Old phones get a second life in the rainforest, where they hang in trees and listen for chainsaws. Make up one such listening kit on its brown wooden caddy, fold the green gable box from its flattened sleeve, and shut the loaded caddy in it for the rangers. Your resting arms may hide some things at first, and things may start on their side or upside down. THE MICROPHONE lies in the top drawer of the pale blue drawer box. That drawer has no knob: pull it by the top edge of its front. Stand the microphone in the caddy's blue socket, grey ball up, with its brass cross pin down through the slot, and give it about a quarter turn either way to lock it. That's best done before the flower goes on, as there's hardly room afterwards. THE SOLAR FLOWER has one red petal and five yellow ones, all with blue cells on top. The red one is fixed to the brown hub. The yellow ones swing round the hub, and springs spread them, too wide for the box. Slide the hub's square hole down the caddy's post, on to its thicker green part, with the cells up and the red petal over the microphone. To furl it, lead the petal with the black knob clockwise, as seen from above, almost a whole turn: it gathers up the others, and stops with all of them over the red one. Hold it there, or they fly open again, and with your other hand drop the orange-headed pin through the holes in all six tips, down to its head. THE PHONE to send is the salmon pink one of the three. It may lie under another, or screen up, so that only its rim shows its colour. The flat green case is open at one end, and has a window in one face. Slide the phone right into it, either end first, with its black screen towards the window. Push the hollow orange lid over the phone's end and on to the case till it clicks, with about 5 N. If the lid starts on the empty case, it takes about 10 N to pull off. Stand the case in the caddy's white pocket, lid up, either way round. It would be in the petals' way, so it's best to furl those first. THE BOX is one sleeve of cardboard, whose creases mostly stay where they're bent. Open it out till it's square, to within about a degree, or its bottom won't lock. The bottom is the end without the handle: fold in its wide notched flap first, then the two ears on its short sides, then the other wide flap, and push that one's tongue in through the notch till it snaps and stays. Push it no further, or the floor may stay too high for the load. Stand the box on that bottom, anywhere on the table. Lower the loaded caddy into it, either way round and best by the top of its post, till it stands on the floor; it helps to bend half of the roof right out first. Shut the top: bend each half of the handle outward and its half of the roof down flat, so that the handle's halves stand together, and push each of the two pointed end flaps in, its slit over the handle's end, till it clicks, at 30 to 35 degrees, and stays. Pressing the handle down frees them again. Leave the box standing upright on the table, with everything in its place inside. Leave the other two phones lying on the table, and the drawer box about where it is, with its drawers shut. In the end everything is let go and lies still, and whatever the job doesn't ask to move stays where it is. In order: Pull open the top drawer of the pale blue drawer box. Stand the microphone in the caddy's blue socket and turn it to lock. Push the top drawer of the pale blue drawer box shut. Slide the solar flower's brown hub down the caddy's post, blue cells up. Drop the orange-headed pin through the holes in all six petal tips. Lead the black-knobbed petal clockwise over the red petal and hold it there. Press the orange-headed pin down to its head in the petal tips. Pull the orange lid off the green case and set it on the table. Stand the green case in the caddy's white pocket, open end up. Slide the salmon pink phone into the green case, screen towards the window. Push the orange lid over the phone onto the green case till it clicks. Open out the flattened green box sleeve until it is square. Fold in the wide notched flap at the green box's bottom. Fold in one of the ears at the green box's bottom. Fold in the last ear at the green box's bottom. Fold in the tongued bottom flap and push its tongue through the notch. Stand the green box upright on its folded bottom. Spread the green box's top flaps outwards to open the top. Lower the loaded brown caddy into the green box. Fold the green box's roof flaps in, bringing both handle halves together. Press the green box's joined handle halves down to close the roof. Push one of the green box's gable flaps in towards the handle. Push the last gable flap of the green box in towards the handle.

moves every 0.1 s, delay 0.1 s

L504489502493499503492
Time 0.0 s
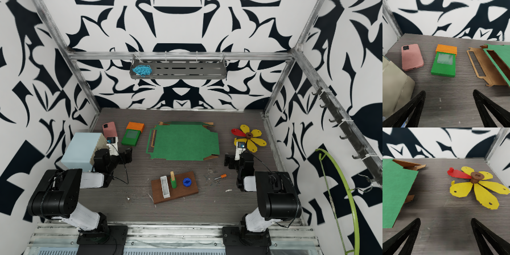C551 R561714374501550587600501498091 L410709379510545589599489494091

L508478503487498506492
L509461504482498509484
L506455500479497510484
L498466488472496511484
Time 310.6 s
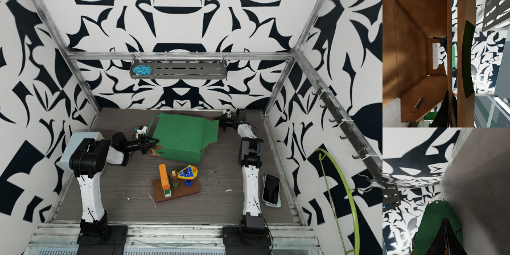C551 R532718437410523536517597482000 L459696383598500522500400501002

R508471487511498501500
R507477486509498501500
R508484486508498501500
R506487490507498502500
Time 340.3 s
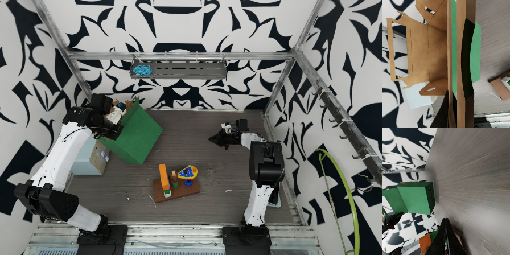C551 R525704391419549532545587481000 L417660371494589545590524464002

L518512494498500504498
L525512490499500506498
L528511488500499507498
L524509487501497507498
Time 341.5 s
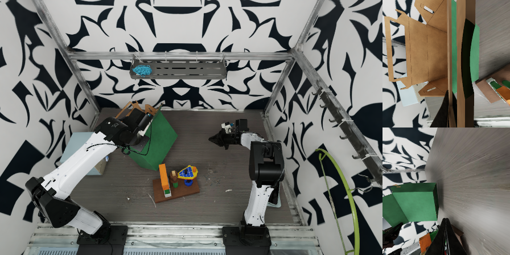C551 R525704391419549532545587481000 L443663362487584552585537462002

L513525489500494513498
L510525490499493512498
L509527491499494512498
L510529492498494511498
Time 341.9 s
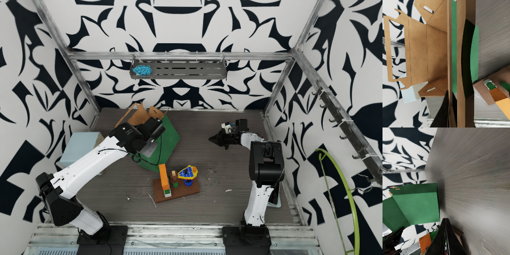C551 R525704391419549532545587481000 L450665358481581555582544464002

L511531492498494510498
L506529495497494509498
L501527498496494507498
L497526500495494506498
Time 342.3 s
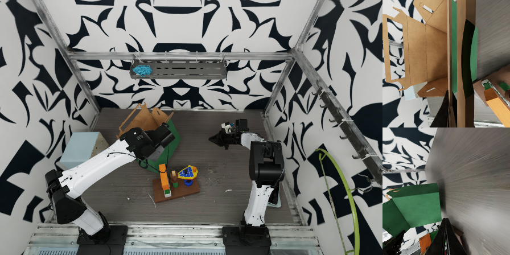C551 R525704391419549532545587481000 L455666356477578558580549465002

L496526500495495506498
L496526500495495506498
L496526500495496506498
L496526500495496506528
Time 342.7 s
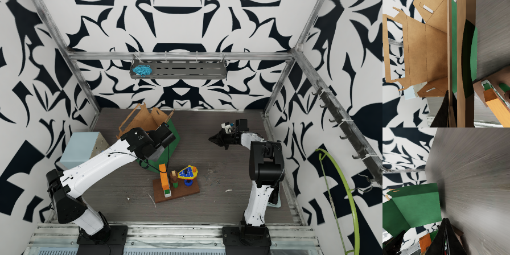C551 R525704391419549532545587481000 L455667356476578558580549467002

L496526500495496506528
L495525499494496506520
L493517497495498506500
L492509495496499505500
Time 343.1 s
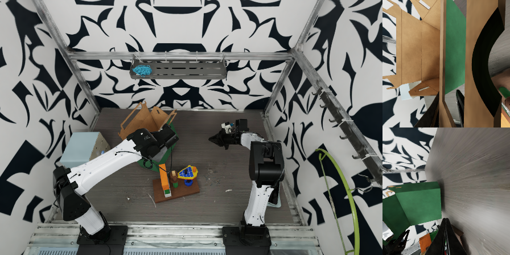C551 R525704391419549532545587481000 L456671357474578556581549468028

L492503495497500504500
L494501496498500503500
L498498498
L500498500
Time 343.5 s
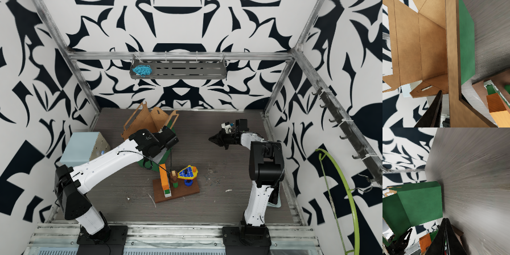C551 R525704391419549532545587481000 L454674356470579553579552468029

L501498501
L505489496
L507481491
L510473488
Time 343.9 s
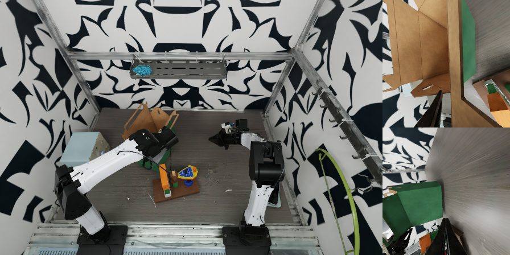C551 R525704391419549532545587481000 L453673355469579552579552467029

L512469486
L507478489
L502488493
L498495497
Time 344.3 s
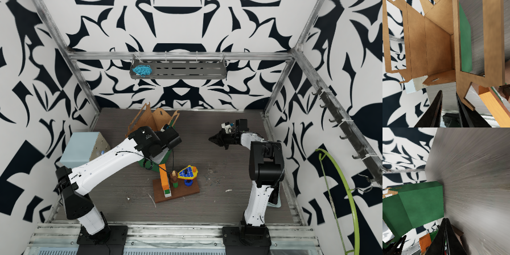C551 R525704391419549532545587481000 L457666352471580553580551467029

L500495499
L501495501
L502495501
L502495502
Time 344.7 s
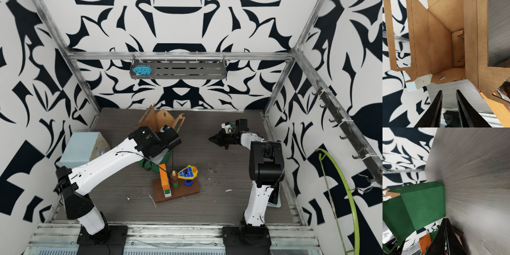C551 R525704391419549532545587481000 L456666351470580552579551467029

L502496502
L502497501
hold
hold
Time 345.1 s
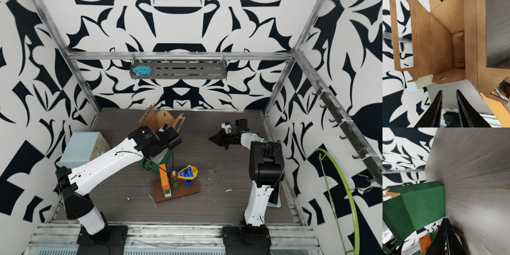C551 R525704391419549532545587481000 L456665351470579553579552468029

hold
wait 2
L497497500503503494505
L494493501507505489505
L488490501511507484500
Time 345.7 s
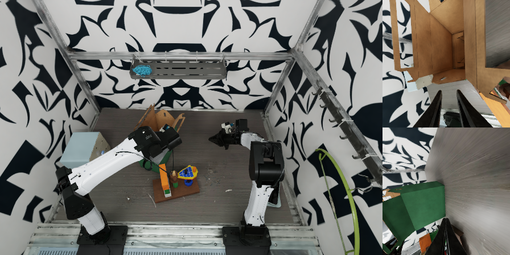C551 R525704391419549532545587481000 L456665351471579554579552468032

L487484504514509479500
L485485507515509477500
L487488509515510477500
L488494508516511478500
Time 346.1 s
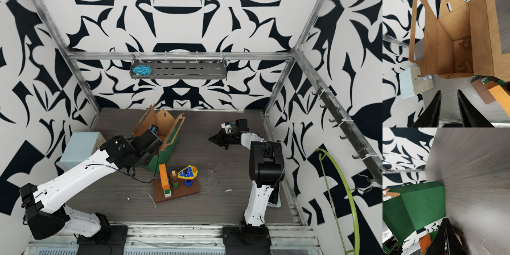C551 R525704391419549532545587481000 L448663350486575564585542469033

L488496507517512478500
L489499507519512478500
L491499508521512478500
L496503513523512478500
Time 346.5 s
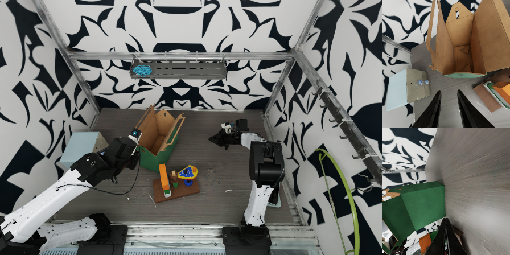C551 R525704391419549532545587481000 L437666350502568574591530470033

L500504518524513479500
L504502530525513480500
L507497539527513480500
L514489543525513484500
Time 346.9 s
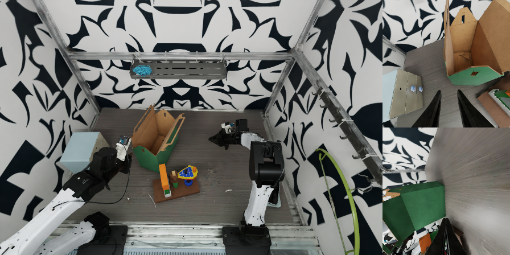C551 R525704391419549532545587481000 L431675354513555582594519472033

L519483542523513488500
L520475530520512491500
L518476525517509494500
L515481521514507495500
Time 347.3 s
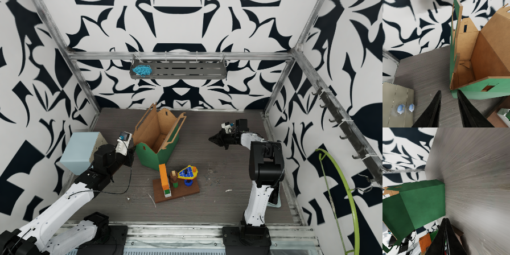C551 R525704391419549532545587481000 L433678364522544587594513469033

L513486519511506497500
L510486512509505497500
L507482507509505498500
L506480504509505498500
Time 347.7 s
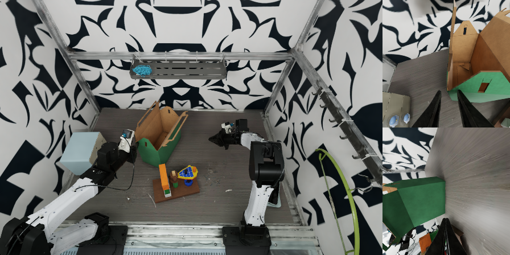C551 R525704391419549532545587481000 L435679369524542587594512468033

L506481504509505498500
L506482504509505498492
L505482503508504498492
L504484503507504498484
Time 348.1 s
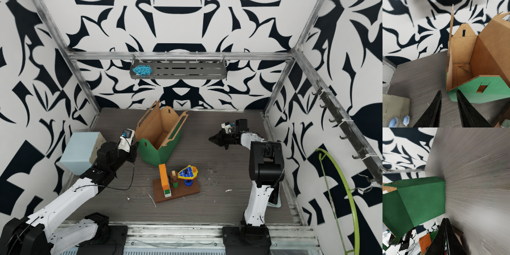C551 R525704391419549532545587481000 L435677369526540588594512467028

L503488502505502499484
L502491501504501499486
L501495500502501499490
L500498499501500500493
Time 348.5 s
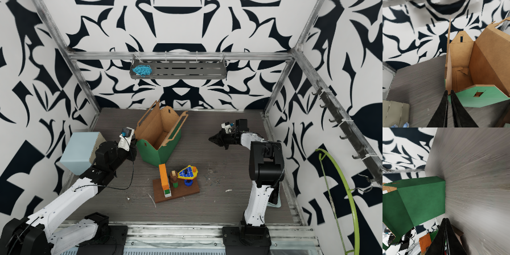C551 R525704391419549532545587481000 L436674370529535589593513465005

hold
L499503499
L499504499
L499504499
L499504499
L499503499
L498504500496500493500
L496504500494500486500
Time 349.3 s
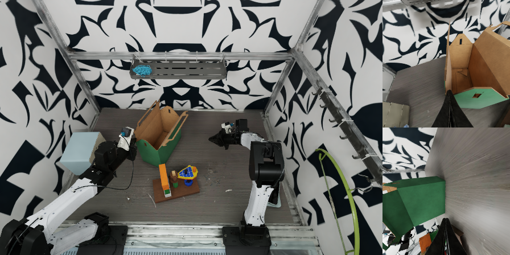C551 R525704391419549532545587481000 L436673370529533590593513465000

L495504501492500479500
L497505500490501476500
L500505499490502474500
L501506499489503473500
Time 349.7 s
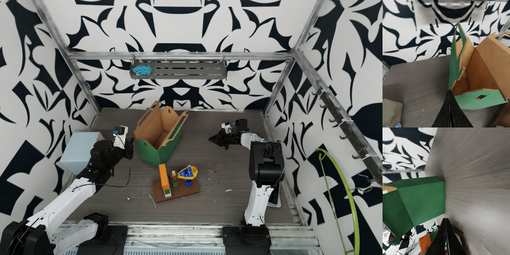C551 R525704391419549532545587481000 L433673371532533589594496467000

L502507500489503472500
L502507501489504472500
L503507500489504472500
L503505500490504472500
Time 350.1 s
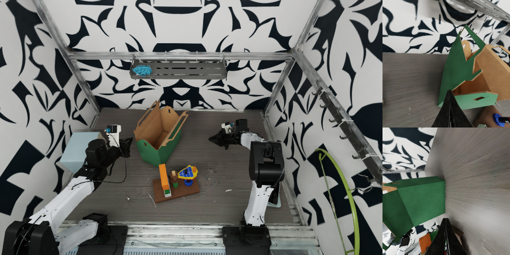C551 R525704391419549532545587481000 L432674371540533586590470469000

L503504500490503472500
L503504500491503471500
L503503500493503479500
L504502499496503486500
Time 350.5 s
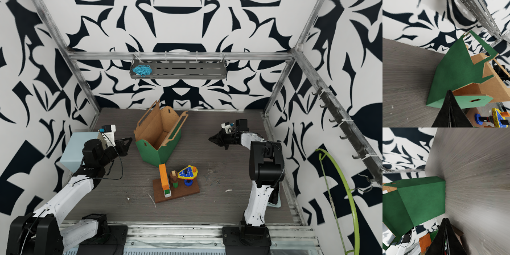C551 R525704391419549532545587481000 L431675372548529583580446473000

L505499499498503492500
L503500499499502495500
L502502500499501497500
L501503500499501498500
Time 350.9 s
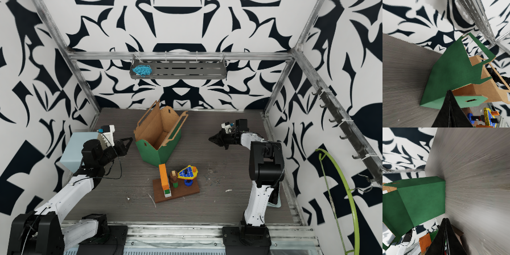C551 R525704391419549532545587481000 L432674372552527581575440473000

L501503500
L500503500
L500502500
hold
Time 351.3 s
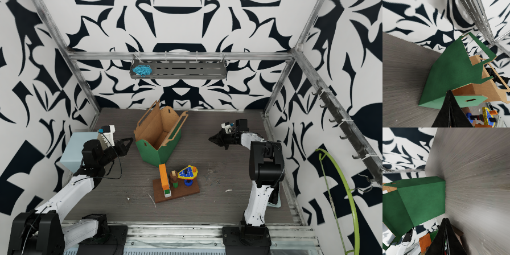C551 R525704391419549532545587481000 L432675372553527581574438472000

hold
L500500500500500500528
L500500500500500500528
L500500500500500500519
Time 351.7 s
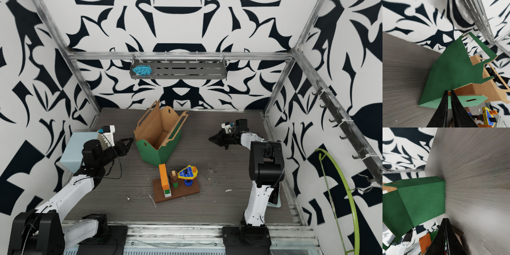C551 R525704391419549532545587481000 L432675372553527581573438472017

hold
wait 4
L492497487
L485494475500501501500
L489496461500505506500
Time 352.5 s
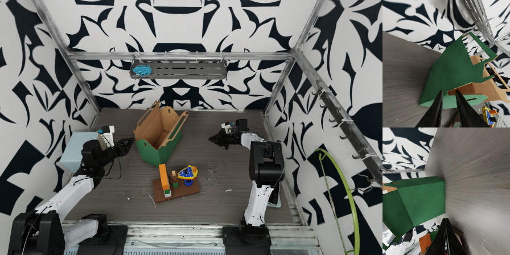C551 R525704391419549532545587481000 L430675370552526581573438473027

L499500454501510511500
L507509461498512511500
L515516463496515513500
L522517464495517516500
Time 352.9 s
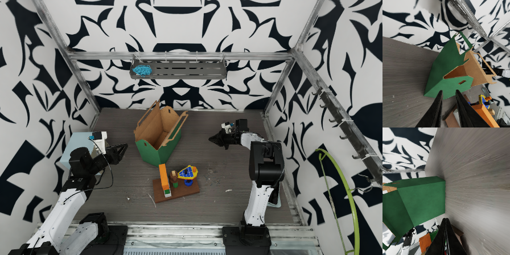C551 R525704391419549532545587481000 L428671359555526580576445466027

L529512463497520518500
L533504464499521519500
L533497468500522519500
L530494471501521519500
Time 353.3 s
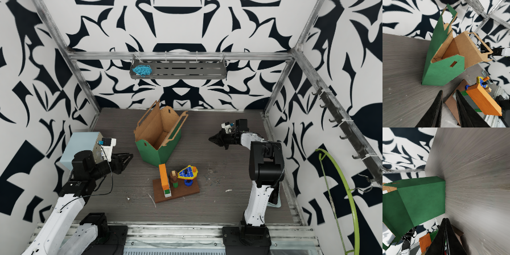C551 R525704391419549532545587481000 L436675349564537568576455453027

L527494474501520520500
L525496475501519520500
L524497477500519520500
L523498479501518520500
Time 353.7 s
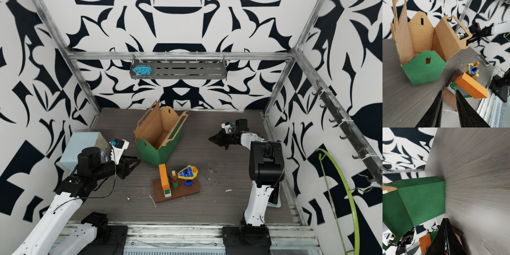C551 R525704391419549532545587481000 L446672342571546554569469435027

L522499482501518521500
L521499483501518521500
L520500486501518521500
L520498487503518520500
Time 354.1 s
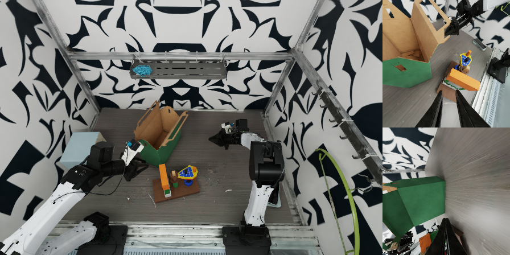C551 R525704391419549532545587481000 L455672337571559538559480422027

L521501488502519520500
L522503490502519521500
L523505492502518520500
L521506492502516519500
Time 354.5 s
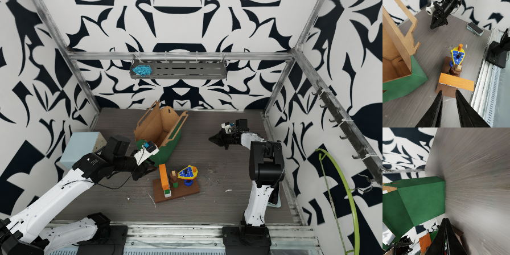C551 R525704391419549532545587481000 L465672335566571525544490411027

L515505493502513516500
L510504494502510513500
L508502495502508511500
L507501494501507509500
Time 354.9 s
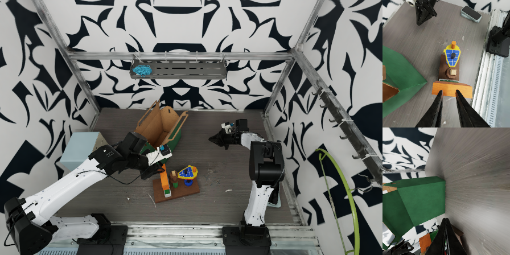C551 R525704391419549532545587481000 L471674333559579517533496406027

L506500495501506508500
L505500495501505507500
L505500495501505507500
L505499495501505507500
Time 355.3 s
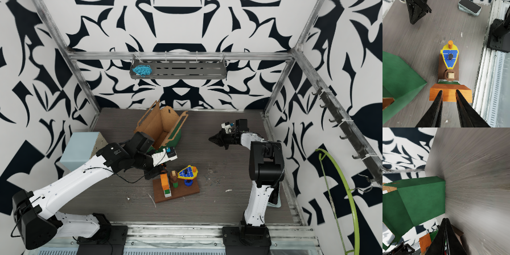C551 R525704391419549532545587481000 L474676333555582515528499404027

L505499496501505506500
L502498496501504505500
L500497496501503504500
L498496496501502503500
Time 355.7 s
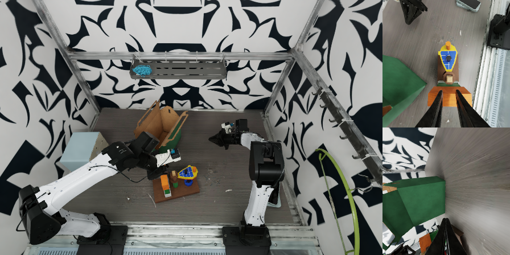C551 R525704391419549532545587481000 L477676333553584513525500403027

L498496496501502503500
L498496496500502503500
L498496496500502503500
L499497497
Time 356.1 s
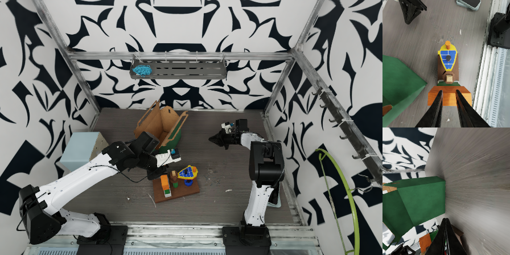C551 R525704391419549532545587481000 L476676332552584513524501403027

L498499497
L498501498
hold
hold
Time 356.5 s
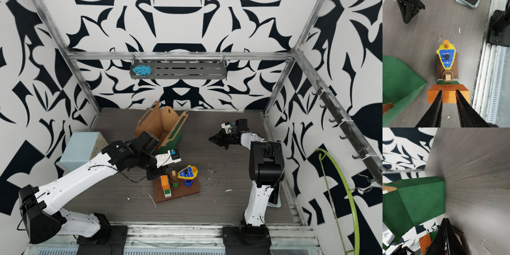C551 R525704391419549532545587481000 L476676332550586513523501403027

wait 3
L490488502502496498500
L480477504503493497500
L470473511506487496500
L464471518508482494500
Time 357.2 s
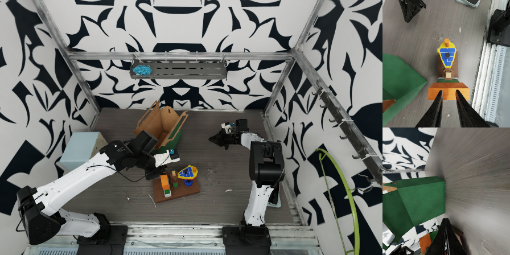C551 R525704391419549532545587481000 L474673332550585515525502403027

L463478522509478494500
L464487523508477494500
L465494524507476494500
L465495526508476494500
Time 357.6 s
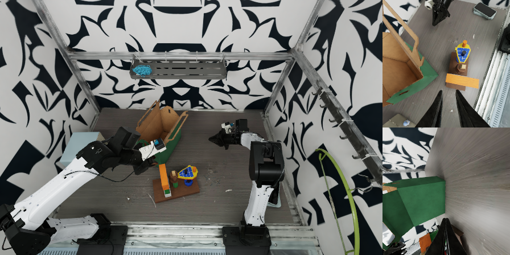C551 R525704391419549532545587481000 L463665338551580533544509410027

L465493528509475493500
L464493528510475493500
L464493530511475493500
L464494532511475493500
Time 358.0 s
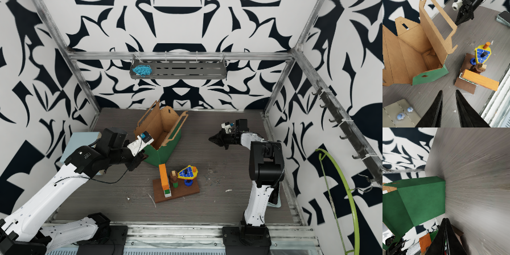C551 R525704391419549532545587481000 L452664346544575550564513424027

L465493536511476492500
L469493537511478493500
L476493533510482493500
L483493529509486494500
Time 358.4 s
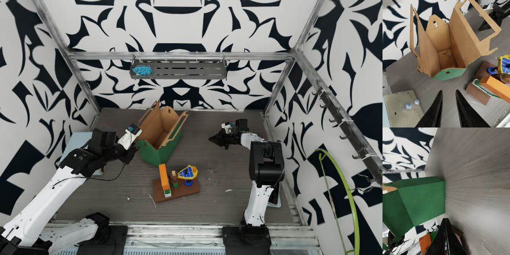C551 R525704391419549532545587481000 L442663355535568565579515441027

L486495527507489495500
L488498525506491496500
L489499521505492497500
L491498518504493497500
